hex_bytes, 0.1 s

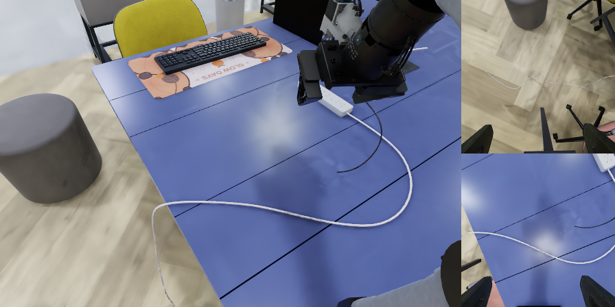R 155 263 361, -13 91 39, 99 7 15, 92. L -694 242 156, -10 88 47, 98 0 19, 92. Camera 565, 0 74 68, 100 0 0

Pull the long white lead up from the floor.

83B7948687FB7C0879000800800800800800800000
